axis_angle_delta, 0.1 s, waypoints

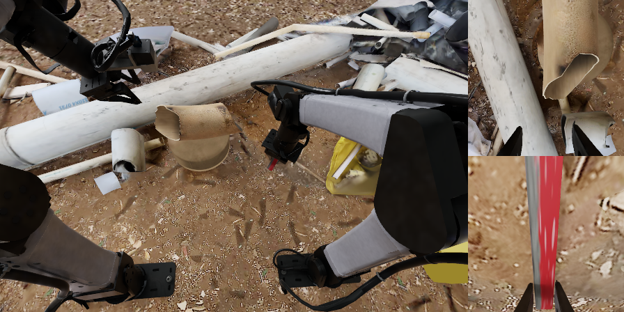R 300 -161 14, -2 0 -100, -57 -82 1, 18. L 382 190 225, 19 -38 -90, -98 -6 -18, 45. Camera 57 0 548, 43 -6 -90, -5 -100 4

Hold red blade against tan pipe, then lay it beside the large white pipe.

right position: 0.6 -0.2 0.4; rotation: -0.18 -0.95 -0.26 1.1; gripper: 0.0
left position: 0.1 0.3 0.4; rotation: 0.03 -0.97 0.24 1.0; gripper: 4.5
